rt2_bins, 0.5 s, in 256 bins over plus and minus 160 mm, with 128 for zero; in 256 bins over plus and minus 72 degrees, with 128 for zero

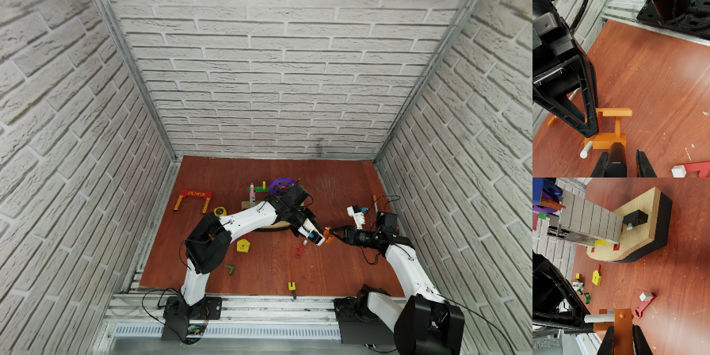R 238 -212 147, 41 78 -47, 21 -58 -79, 15. L 229 -146 157, -23 -77 -59, -57 60 -57, 22. Camera -107 56 915, 62 -1 -79, 1 -100 2

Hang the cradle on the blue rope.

0 126 133 127 126 127 132 255 131 182 137 157 101 145 163
